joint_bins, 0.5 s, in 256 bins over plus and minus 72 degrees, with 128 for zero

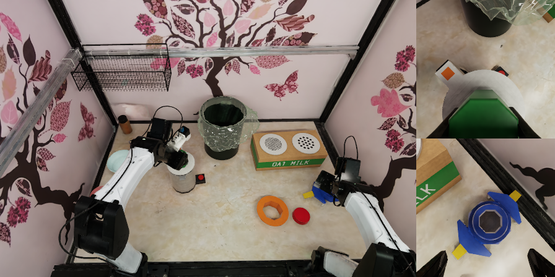R joints -17 65 40 -31 13 17, 268 -425 129, 47 -37 -80, -62 -79 1, 91. L joints -15 91 78 -48 13 19, 373 170 193, 42 -32 -85, -60 -80 1, 56. Camera -132 62 905, 65 0 -76, -2 -100 -1

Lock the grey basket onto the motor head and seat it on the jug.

128 128 128 128 128 128 254 128 128 128 128 128 128 41
